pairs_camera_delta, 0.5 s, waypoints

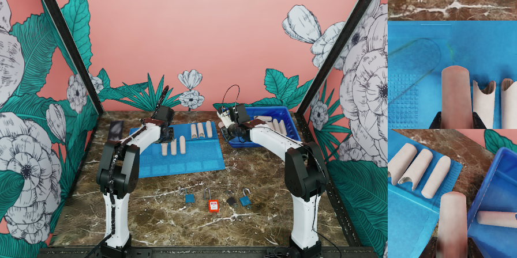R 152 8 1000, -21 3 98, 87 -45 20, 29. L -143 44 1016, -6 19 98, 99 -9 8, 28. Camera 891, 1 -64 -77

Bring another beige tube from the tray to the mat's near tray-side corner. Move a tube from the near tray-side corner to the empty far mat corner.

R: position x=-74 y=+45 z=-48 rotation rx=+0.4 ry=+1.8 rz=+19.3 grip=-20 | L: position x=-107 y=-41 z=+12 rotation rx=+5.2 ry=+0.9 rz=+1.8 grip=-20
